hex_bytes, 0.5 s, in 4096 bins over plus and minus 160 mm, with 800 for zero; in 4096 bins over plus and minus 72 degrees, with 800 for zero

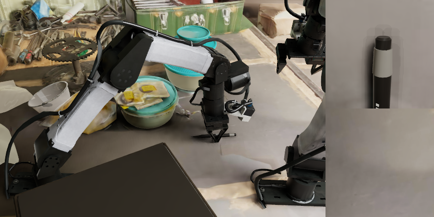R 373 445 787, 2 94 35, 100 0 -5, 91. L 152 629 729, 11 99 1, 8 0 -100, 47. Camera 643, 0 59 81, 100 0 0

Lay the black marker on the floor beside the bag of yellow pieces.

80080080080080080000284281C7037F78327FBFFF
